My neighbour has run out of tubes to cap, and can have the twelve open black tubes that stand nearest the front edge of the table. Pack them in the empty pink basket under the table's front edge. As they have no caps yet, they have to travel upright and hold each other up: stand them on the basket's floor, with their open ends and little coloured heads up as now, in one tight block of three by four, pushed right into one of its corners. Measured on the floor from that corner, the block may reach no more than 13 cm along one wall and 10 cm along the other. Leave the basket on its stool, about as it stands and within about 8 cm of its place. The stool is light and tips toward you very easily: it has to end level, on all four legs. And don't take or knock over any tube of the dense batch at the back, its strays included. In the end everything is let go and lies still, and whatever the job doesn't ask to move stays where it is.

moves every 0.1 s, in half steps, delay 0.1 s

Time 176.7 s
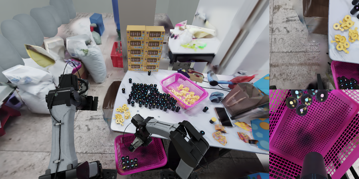C548 R510715321489599496429495571027 L438636345501587549600500497092

R473584471491486491490
R474584473491484491490
R480584472491484491490
R492564477491490491490
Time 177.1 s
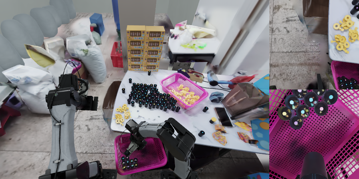C548 R503725318490599495423495564027 L438636345501587549600500497092

R493554483492490493490
R495552487494490494490
R492554486494488494490
R493548488494490494490
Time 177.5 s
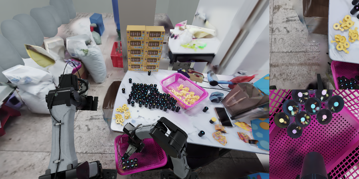C548 R501731317491599494421497561027 L438636345501587549600500497092

R497544490494490494490
R494538494494492494490
R493536495495492496490
R489534497496492497490
